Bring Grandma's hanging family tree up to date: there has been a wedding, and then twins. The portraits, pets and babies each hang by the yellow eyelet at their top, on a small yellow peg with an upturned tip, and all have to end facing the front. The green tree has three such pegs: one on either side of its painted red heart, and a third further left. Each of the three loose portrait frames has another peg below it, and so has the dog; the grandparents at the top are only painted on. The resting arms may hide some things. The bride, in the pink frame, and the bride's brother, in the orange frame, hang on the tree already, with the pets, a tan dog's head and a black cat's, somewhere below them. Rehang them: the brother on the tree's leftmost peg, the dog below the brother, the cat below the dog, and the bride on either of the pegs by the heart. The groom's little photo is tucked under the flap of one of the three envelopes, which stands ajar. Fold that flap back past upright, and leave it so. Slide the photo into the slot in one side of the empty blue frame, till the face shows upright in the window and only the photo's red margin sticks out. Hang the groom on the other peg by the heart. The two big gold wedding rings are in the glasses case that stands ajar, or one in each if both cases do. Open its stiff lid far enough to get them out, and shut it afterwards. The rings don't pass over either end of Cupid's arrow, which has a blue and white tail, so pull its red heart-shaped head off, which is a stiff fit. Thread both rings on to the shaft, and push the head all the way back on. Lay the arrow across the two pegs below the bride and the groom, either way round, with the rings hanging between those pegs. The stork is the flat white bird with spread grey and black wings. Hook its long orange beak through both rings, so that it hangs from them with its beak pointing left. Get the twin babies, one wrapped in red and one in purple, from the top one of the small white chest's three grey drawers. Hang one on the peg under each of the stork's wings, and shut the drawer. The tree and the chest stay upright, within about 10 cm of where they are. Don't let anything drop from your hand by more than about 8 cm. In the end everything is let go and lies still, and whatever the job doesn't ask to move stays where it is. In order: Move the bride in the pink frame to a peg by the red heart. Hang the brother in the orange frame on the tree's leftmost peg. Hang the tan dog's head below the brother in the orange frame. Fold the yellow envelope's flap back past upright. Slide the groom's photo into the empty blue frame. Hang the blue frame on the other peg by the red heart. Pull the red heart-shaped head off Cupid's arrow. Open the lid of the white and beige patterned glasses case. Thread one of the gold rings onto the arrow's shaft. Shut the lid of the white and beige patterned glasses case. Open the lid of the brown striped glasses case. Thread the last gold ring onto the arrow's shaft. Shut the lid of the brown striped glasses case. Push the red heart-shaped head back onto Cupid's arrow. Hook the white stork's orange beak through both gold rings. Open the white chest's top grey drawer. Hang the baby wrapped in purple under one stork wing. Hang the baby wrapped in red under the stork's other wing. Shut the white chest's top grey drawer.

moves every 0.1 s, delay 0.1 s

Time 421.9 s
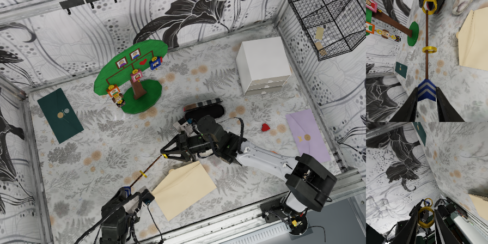C574 R486734289406529479534588466031 L456733259498571570558558443031

R498501502
R499502501
hold
hold
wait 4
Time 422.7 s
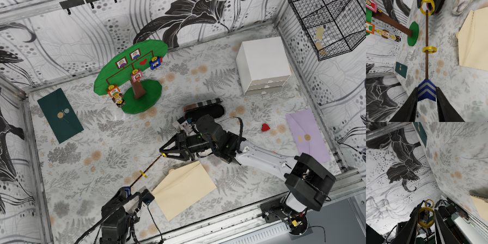C574 R485734289406529480534588466031 L456733259498571570558558443031

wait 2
R498500498
R497499495
R496499494
R496498494
R495498495
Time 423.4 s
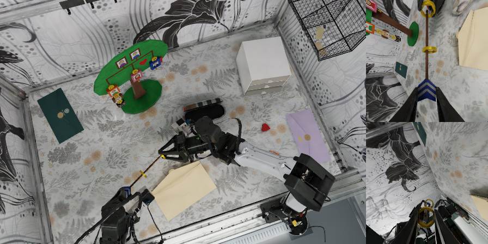C574 R484735288407529480535587466031 L456733259498571570558558443031

R496498496
R495498496
R494499496
R494499496
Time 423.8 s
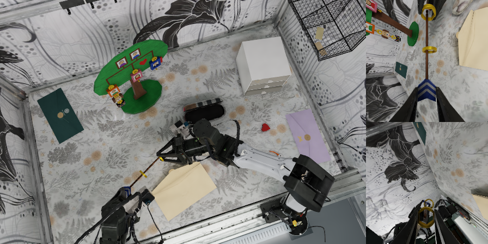C574 R483734286407529480535587466031 L456733259498571570558558443031

R494499496
R494499496
R495498497
R494498496
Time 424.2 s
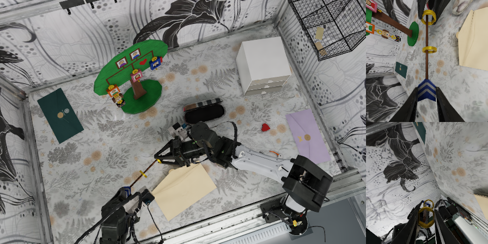C574 R481735284407530479535587466031 L456733259498571570558558443031

R494499496
R494499497
R494499496
R494499496
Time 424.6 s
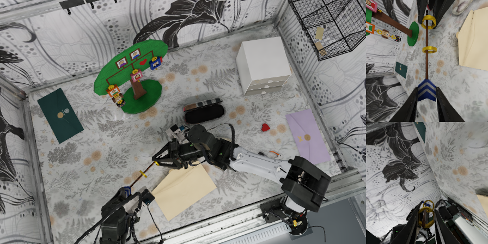C574 R479735282407530479535587466031 L456733259498571570558558443031

R494498497
R494499496
R494499497
R495499497
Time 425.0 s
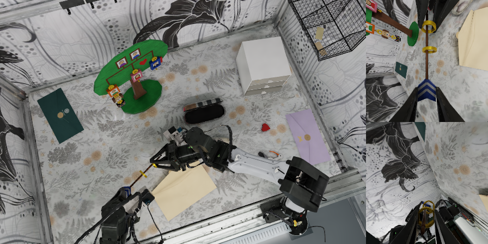C574 R477735281407530479535587466031 L456733259498571570558558443031

R494499496
R494498496
R494498496
R494499497
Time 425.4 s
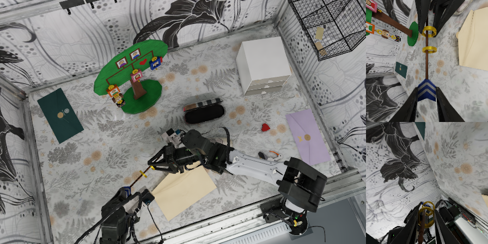C574 R476735279407530479535587466031 L456733259498571570558558443031

R494499497
R494499497
R494499496
R494498496
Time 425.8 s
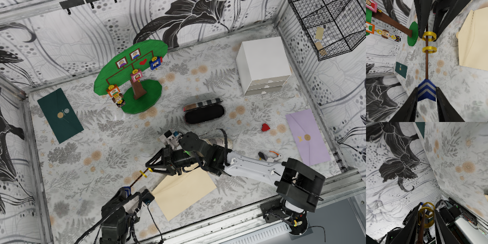C574 R474735277407530479535587466031 L456733259498571570558558443031

R494498497
R494499496
R494500496
R495500497
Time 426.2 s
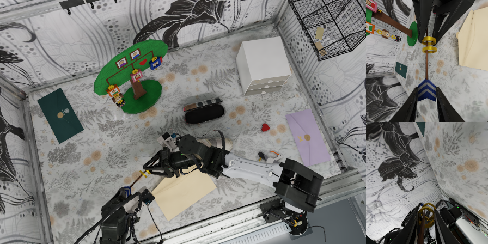C574 R472735276407530479535587466031 L456733259498571570558558443031

R494501497
R494501497
R494501497
R496500499
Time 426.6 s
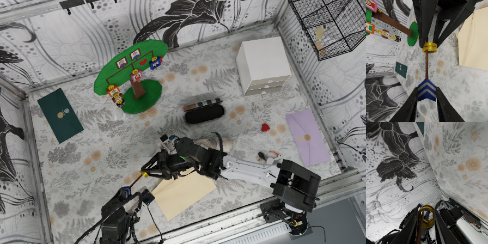C574 R470736274407530479536587466031 L456733259498571570558558443031

R498499501
R499498502
R499498501
R500498501
R500499501
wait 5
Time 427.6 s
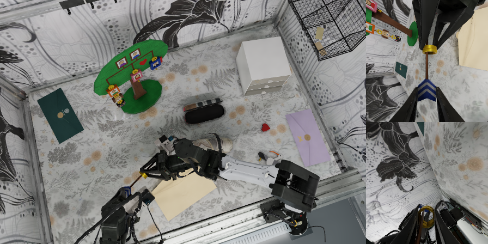C574 R470736274407529480535587467031 L456733259498571570558558443031

hold
hold
hold
hold
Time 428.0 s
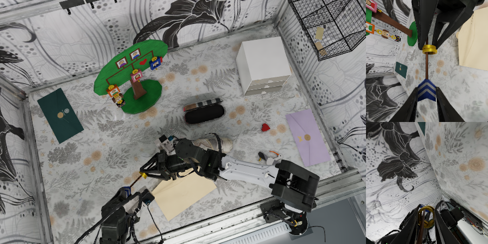C574 R470736274406529480534588467031 L456733259498571570558558443031

R501501500500500499537
R501501500500500499537
R501501500500500499531
hold
hold
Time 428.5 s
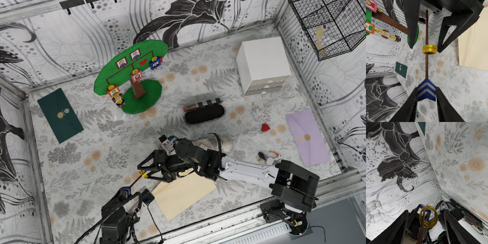C574 R470736274406529480534588467066 L456733259498571570558558443031

hold
hold
R503501501499498500500
R505500501499496500500
R507498501498494501500
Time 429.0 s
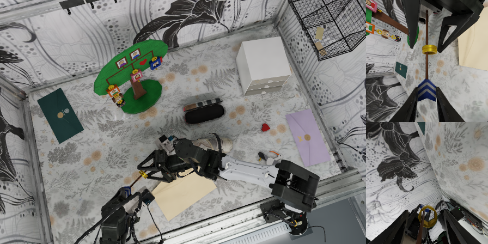C574 R470736273407529479535588467066 L456733259498571570558558443031

R509498501498492501500
R511498503498491501500
R511498502498491501500
R512495500498491501500
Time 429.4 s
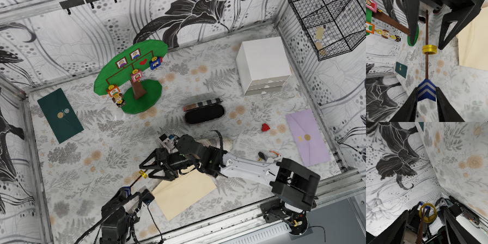C574 R471736274407528475536587466066 L456733259498571570558558443031

R512492499499491502500
R518481500500493502500
R522469502500495502500
R529469510501497502500
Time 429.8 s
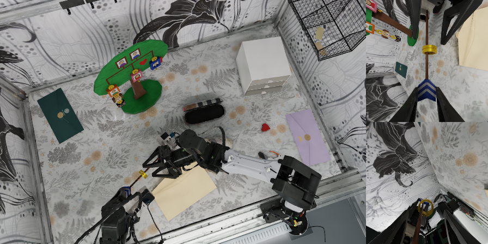C574 R474736275409528468538586466066 L456733259498571570558558443031

R533474517502497503500
R535486523502497502500
R537497525500497500500
R531505514504496495470
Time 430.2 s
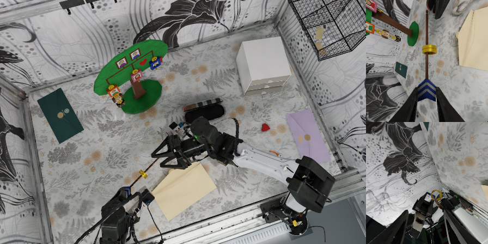C574 R483727283408526469536587466066 L456733259498571570558558443031

R526506502508495491470
R521506495513495487483
R519503497516495484500
R520504502518497482500
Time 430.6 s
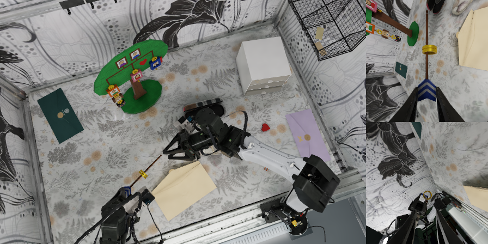C574 R489731287412537470545585472037 L456733259498571570558558443031

R523508505519497480500
R526513507518498478500
R528515509518498478500
R529517512518498477500
